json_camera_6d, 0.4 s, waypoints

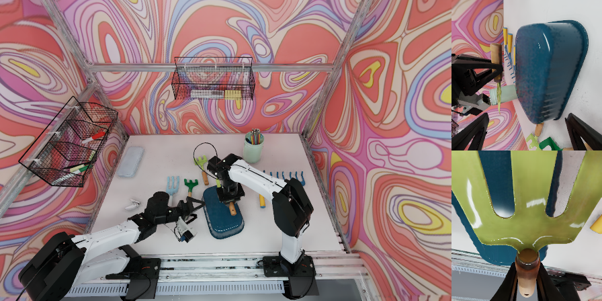R 20 224 821, 3 73 69, 96 -21 18, 23. L -117 254 812, 84 4 55, -42 70 58, 96. Camera 899, 0 -64 -77
{"right": {"position": [0.020, 0.224, 0.821], "rotation": [-0.281, -0.653, 0.703, 0.959, -0.215, 0.183], "gripper": 0.023}, "left": {"position": [-0.117, 0.254, 0.812], "rotation": [0.361, 0.715, -0.599, -0.415, 0.698, 0.584], "gripper": 0.096}}

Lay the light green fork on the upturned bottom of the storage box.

{"right": {"position": [0.024, 0.229, 0.810], "rotation": [-0.273, -0.626, 0.731, 0.961, -0.217, 0.174], "gripper": 0.007}, "left": {"position": [-0.116, 0.254, 0.812], "rotation": [0.361, 0.715, -0.599, -0.416, 0.698, 0.583], "gripper": 0.096}}
